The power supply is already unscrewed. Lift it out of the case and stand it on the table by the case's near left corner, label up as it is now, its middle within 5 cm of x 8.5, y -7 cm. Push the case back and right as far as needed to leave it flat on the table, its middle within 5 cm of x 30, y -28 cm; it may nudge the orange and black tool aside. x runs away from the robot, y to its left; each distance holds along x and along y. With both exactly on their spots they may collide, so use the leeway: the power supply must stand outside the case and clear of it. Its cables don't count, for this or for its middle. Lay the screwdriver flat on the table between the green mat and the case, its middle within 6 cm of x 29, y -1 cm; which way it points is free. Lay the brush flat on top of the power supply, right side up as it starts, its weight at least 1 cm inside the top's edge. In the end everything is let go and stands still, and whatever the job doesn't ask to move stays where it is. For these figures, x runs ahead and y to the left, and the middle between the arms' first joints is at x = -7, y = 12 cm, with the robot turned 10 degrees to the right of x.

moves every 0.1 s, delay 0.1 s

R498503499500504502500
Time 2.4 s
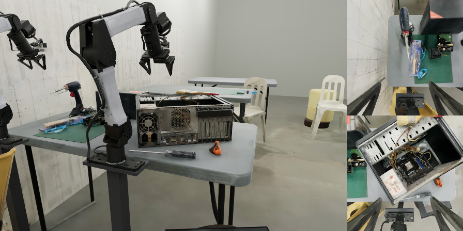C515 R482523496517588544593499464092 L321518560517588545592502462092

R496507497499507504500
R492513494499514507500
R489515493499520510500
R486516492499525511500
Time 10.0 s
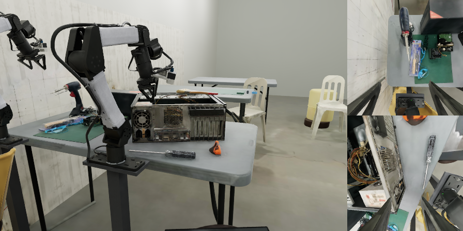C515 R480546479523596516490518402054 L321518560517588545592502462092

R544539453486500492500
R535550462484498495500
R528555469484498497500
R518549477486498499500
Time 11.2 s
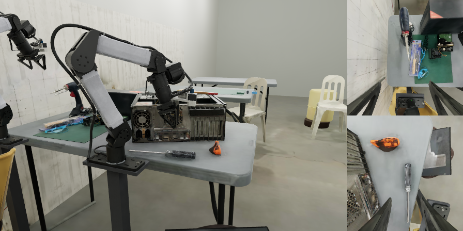C515 R501569461535594494485499401054 L321518560517588545592502462092

R498504498
hold
hold
hold
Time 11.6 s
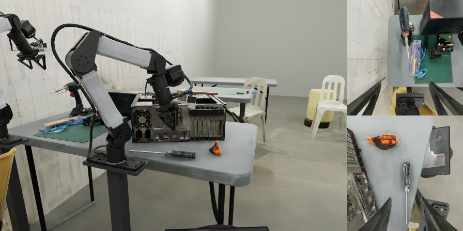C515 R500570460534594493486498401054 L321518560517588545592502462092

hold
R501509499
R502519498
R501534496
R500543496
R498544496499500503500
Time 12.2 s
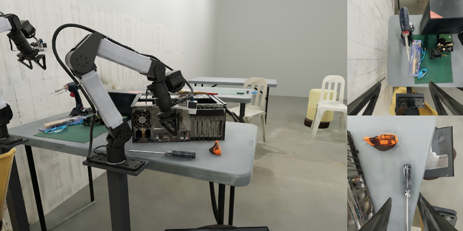C515 R502577460537593494485500401054 L321518560517588545592502462092

R497540496499499504500
R497535497499499504500
R497534499499499504500
R496531500500499504500
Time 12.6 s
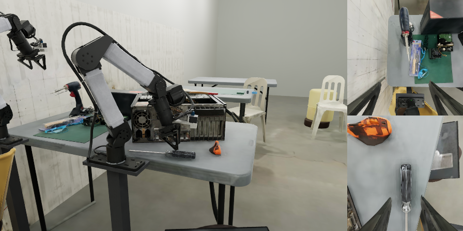C515 R503590459537593493485499401054 L321518560517588545592502462092

R496529499500500503500
R496518500500500503500
R495510500500499504500
R497504501501499503460
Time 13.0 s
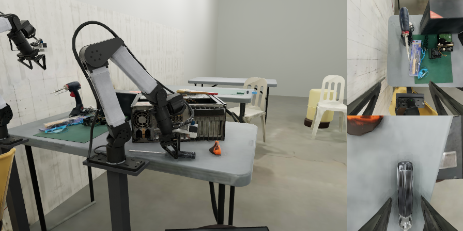C515 R502598458536593493485498401054 L321518560517588545592502462092

R498503502501500502460
R497503502501500502467
R497503502501500502472
R497503502501500502472
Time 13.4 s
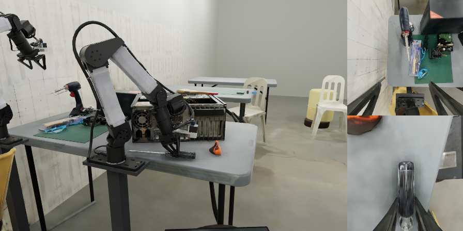C515 R502598458536593493485498401029 L321518560517588545592502462092

R497503502501500502472
R497493502
R497484502
R499465503
R506448507503500498490
R515431511505500493490
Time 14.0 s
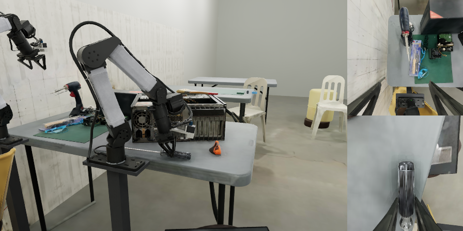C515 R497595455527596489486493401029 L321518560517588545592502462092

R519422512506500491490
R515426510505500492490
R514432509504500493490
R511445507504500493490
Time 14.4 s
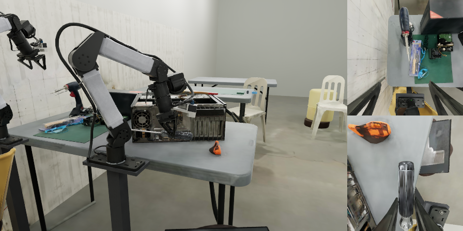C515 R499575457528595490486494401029 L321518560517588545592502462092

R510455506504500493490
R507469504503500494490
R507477504503500495490
R506482503503500495490
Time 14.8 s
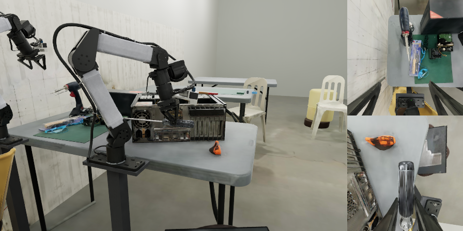C515 R500566458530595491486496401029 L321518560517588545592502462092

R505484503502500495490
R505484503502500495490
R505484503502500495490
R505487502502501496490
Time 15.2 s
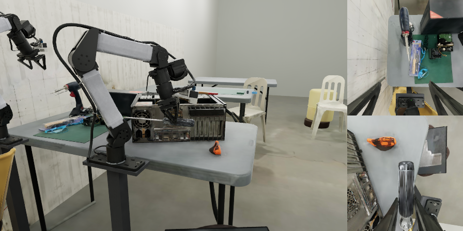C515 R501564458531595492486496401029 L321518560517588545592502462092

R503491500501501497490
R502496500
hold
hold
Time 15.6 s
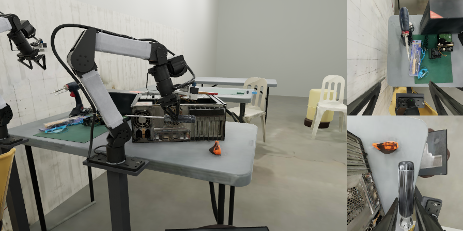C515 R502561459533594494486498401029 L321518560517588545592502462092

hold
R500488501
R499476503
R494463515500498499490
R488460525501495499490
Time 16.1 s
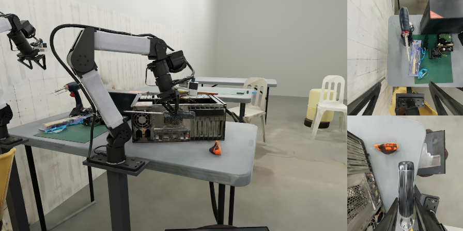C515 R501555459533594493486498401029 L321518560517588545592502462092

R475473541501490499490
R466486550501487499490
R457498556501485501490
R455502557501486501490
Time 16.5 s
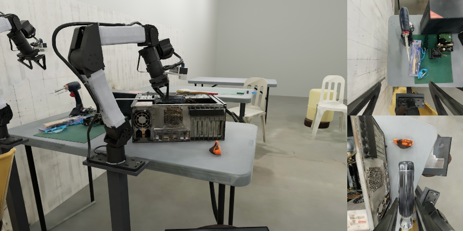C515 R490545473535594501504499400029 L321518560517588545592502462092

R453504557501486500490
R452504557500486500490
R453504557500486500490
R453504558500485499490
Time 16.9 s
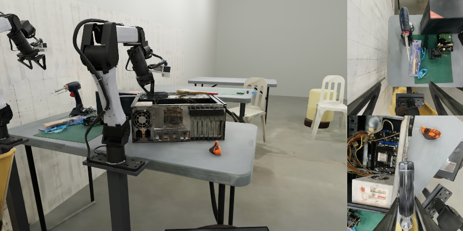C515 R472545494533594510527501404029 L321518560517588545592502462092

R454504558499482498490
R454504560498479497490
R458504557497476495490
R461505554496474494490
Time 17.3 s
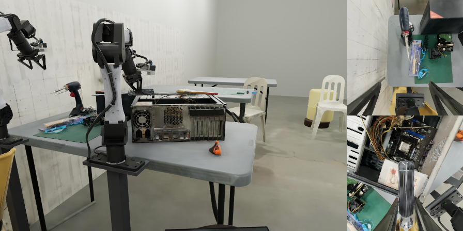C515 R455545513530594516548500412029 L321518560517588545592502462092

R464504551495472493490
R465505551494470493490
R465506549493469492490
R464508547492468491490
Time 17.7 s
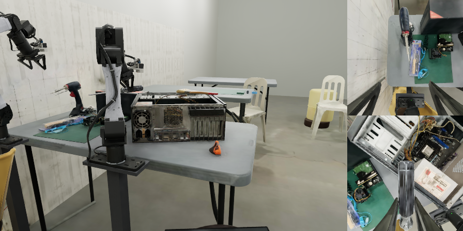C515 R441545531529593523570497428029 L321518560517588545592502462092

R466519544492469491490
R469530543492471492490
R480552533492477493490
R488569526494482494490
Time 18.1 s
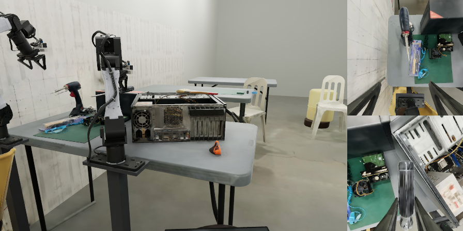C515 R430550546527592527586489451029 L321518560517588545592502462092

R498583510493488495490
R504593498491493495490
R506589493491495496490
R507581492491497496490
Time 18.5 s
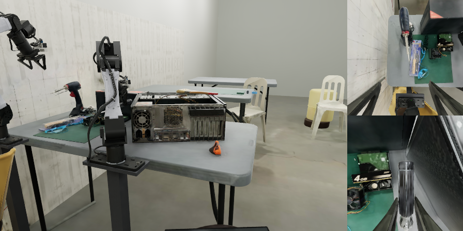C515 R427572553526591531591488460029 L321518560517588545592502462092

R507568491492497497490
R507559490492498497490
R507550489493498497490
R507546489494499498490
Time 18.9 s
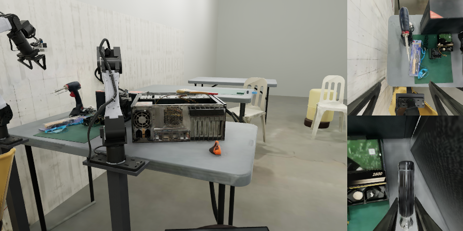C515 R427588554526592530591486462029 L321518560517588545592502462092

R507537488493499498490
R507529488493499498490
R507523489494499498514
R506520490495499498512
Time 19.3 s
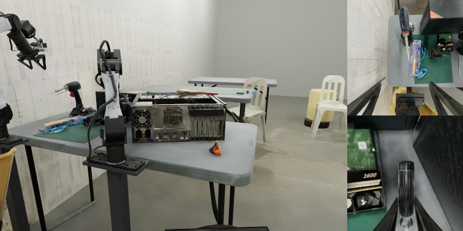C515 R427594553526592529591486462029 L321518560517588545592502462092

R506520489495499498510
R506521489494499498500
R506518490495499498500
R504512494496499499500
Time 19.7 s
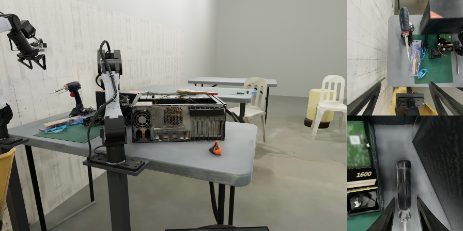C515 R428596552527592528591484463040 L321518560517588545592502462092

R502495495
R500480496
R498457497
R495433502504500501500
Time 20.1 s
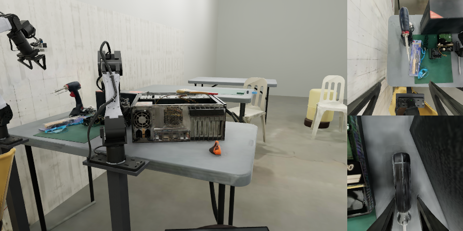C515 R430598548529593521591480465040 L321518560517588545592502462092

R492411507508497504500
R490397508511495507500
R490395503510491510500
R490400496508487513500
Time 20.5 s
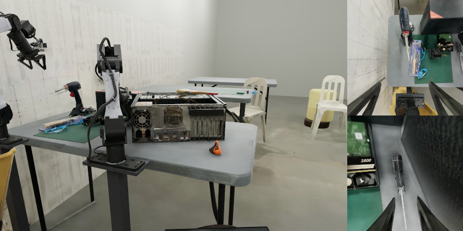C515 R430578545529594519592478468040 L321518560517588545592502462092

R501415490507484516540
R512426487506482519540
R530446482504480521531
R541460480505478524513
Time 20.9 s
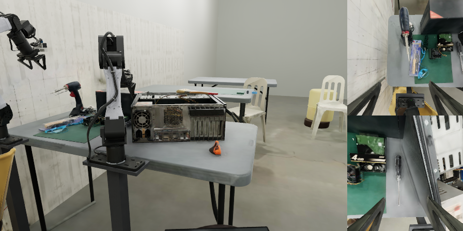C515 R435556541514596523597491478082 L321518560517588545592502462092

R544474477504476524506
R540485476503474524500
R524489481503476521500
R511489486504478518500
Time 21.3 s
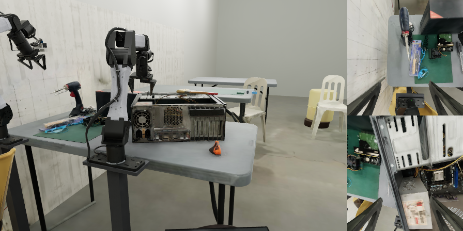C515 R457550534492597523599510491091 L321518560517588545592502462092

R497489494505484513500
R489489502506488509500
R487489505506493506500
R489489504505496505500
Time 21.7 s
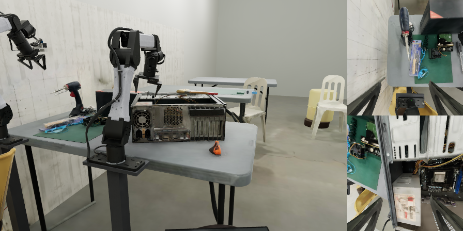C515 R460550530480596521598519504091 L321518560517588545592502462092

R490490503504497505500
R491490503504498504500
R493490503503498503500
R495491502503499502500
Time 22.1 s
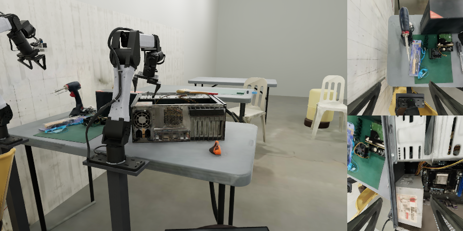C515 R459549530477595522597522507091 L321518560517588545592502462092

R497493502
R498496500
R499497499
R500497499
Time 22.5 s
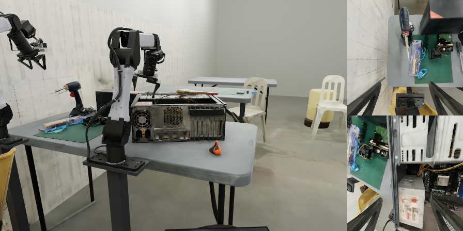C515 R458548531475594524597524508091 L321518560517588545592502462092

R500497500
R500497500
R501497500
R501498499
hold
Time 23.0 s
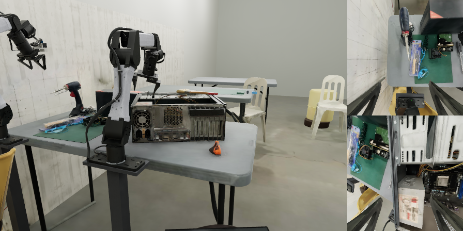C515 R458547531475594524597523508091 L321518560517588545592502462092

hold
R505504490498500503500
R509510481496499507500
R516520467493497514500
R520531455490495520500
R515535458490494521500
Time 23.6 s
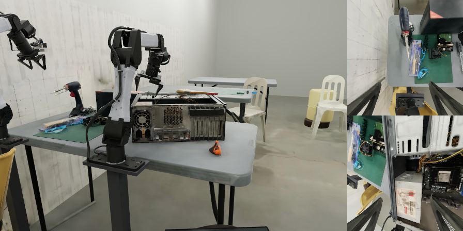C515 R463549524468593520595531506091 L321518560517588545592502462092

R508535466493493520500
R497537480496493516500
R490541489497495513500
R489536495497496510500
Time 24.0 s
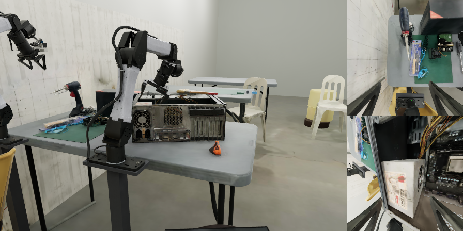C515 R467556513453588513589546507091 L321518560517588545592502462092

R491528497497498507500
R499527498496498503500
R506530497495498499500
R520540495493497492500
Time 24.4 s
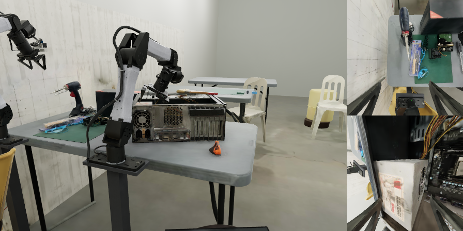C515 R466561514451586513587548509091 L321518560517588545592502462092

R533550491490497486500
R537549489489498485500
R544552489489499482500
R549552489488500480500
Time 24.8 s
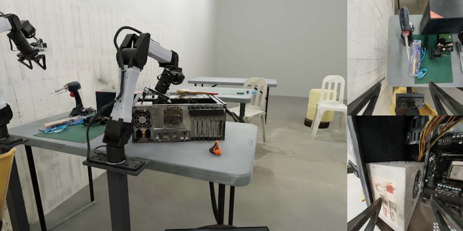C515 R468563515453587516588545512092 L321518560517588545592502462092

R553553486486500479500
R553554483484500480500
R555554481483499480500
R556555480481499480500
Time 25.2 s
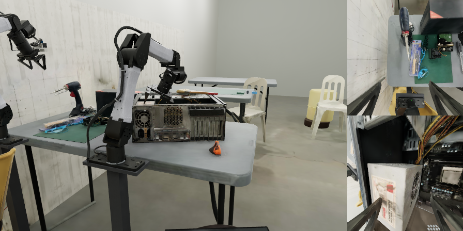C515 R471563518455587522589543513093 L321518560517588545592502462092

R557555478480498481500
R557556477480498481500
R559556477481498480500
R556556476480498480500
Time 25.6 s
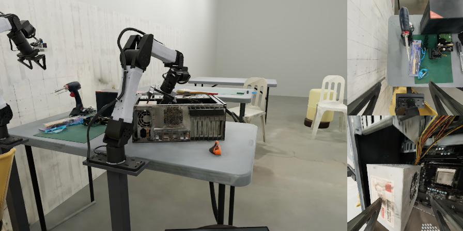C515 R475563519454586523589544513093 L321518560517588545592502462092

R552557476480498480500
R527545476479498490500
R504532478480497499500
R490516479482498505500
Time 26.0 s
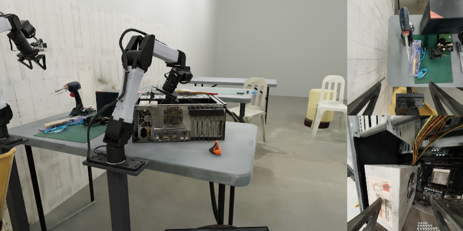C515 R477563520454586522589544513093 L321518560517588545592502462092

R479498483487498509500
R484496489491499504500
R491496501498499496500
R496494503500500488500
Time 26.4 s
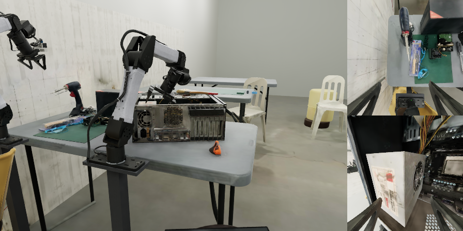C515 R473562514450586511586550509092 L321518560517588545592502462092

R498490501500501481500
R499488498500502476500
R500491494498503474500
R502496491495504474500
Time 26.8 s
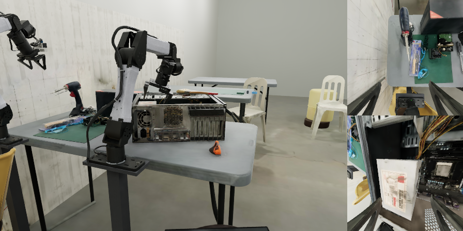C515 R471556516467593516594531513092 L321518560517588545592502462092

R504499491494505475500
R504503492495505479500
R503506493495505483500
R491510492495504490500
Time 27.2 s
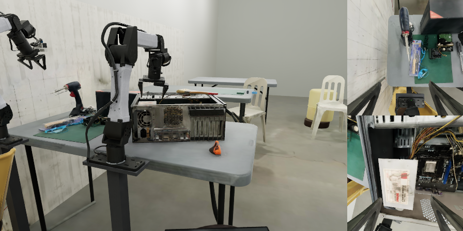C515 R470552516490598518599508513092 L321518560517588545592502462092

R480514492495504494500
R478519493495504500464
R482522494496504504464
R491524494495504503483
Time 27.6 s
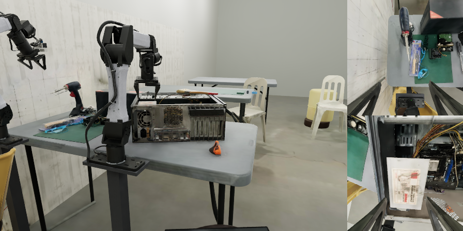C515 R463553515494599516599504512065 L321518560517588545592502462092

R493524494494503502500
R494525493491502504500
R495528492488502506500
R495533490485503509500
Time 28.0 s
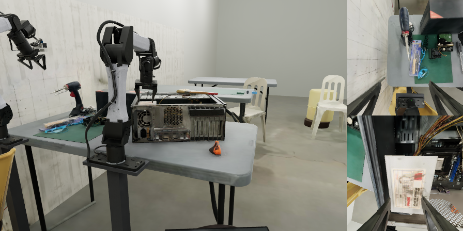C515 R462557514493599514599506511057 L321518560517588545592502462092

R496537489482503510500
R496532491486502508500
R496532491487502507500
R496532490487502506500
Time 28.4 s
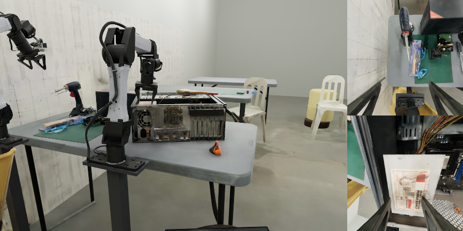C515 R462558514490599509599510510057 L321518560517588545592502462092

R496532490487502506500
R496532491487502506500
R496532491487502506500
R496532490487502506500
R496532490488502506500
R496532490488502506500
R494537492484502507505
R493544493481502508505
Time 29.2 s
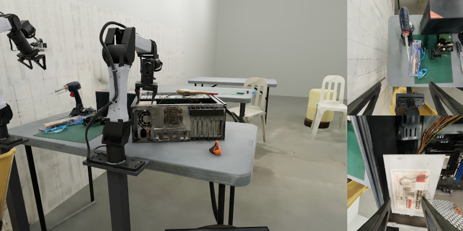C515 R462558514489599509599510510057 L321518560517588545592502462092

R492545493482502507508
R490544491483502506506
R491542490484502505510
R491542489484502504507
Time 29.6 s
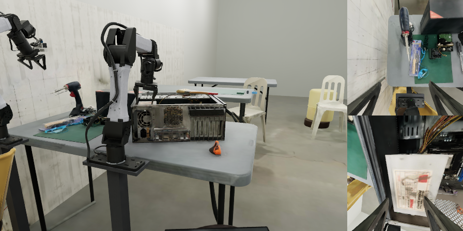C515 R461558514487599507599512508066 L321518560517588545592502462092

R492542489484502504509
R492543489484502505507
R492544488484502506509
R491544488483501507507
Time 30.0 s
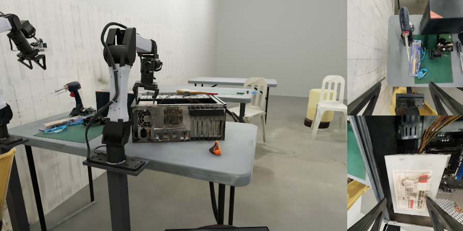C515 R462558514489599507599510508076 L321518560517588545592502462092

R490544488483501508510
R489544488484502509507
R488543488484501509509
R488544487484501510507
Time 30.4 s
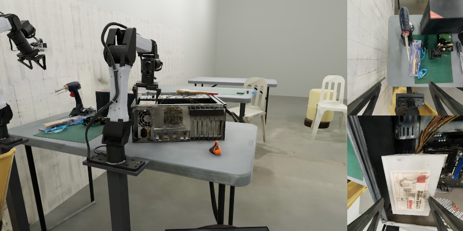C515 R463558514492599507599508508086 L321518560517588545592502462092

R485546486483501508500
R481547485483500506500
R481548485483500506500
R480550484484500505500
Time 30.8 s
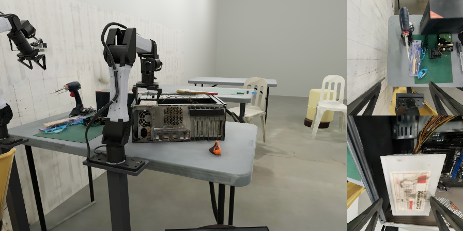C515 R464558514495600506600505507090 L321518560517588545592502462092

R478551483484500504500
R478551482483500505500
R477551482482500507500
R476550482482500510500
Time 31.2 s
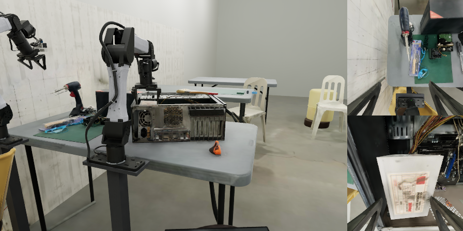C515 R464560514503600508600496508090 L321518560517588545592502462092

R476550481482500512500
R475550481482501513500
R475550481482501513500
R500500500500500500500
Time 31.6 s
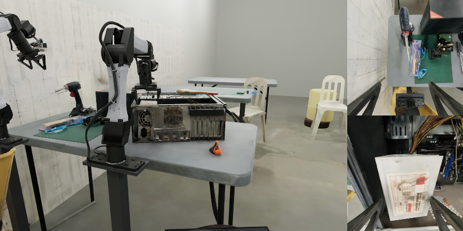C515 R464560515505600508600494508090 L321518560517588545592502462092

hold
R499503499
R499503500
R499504500
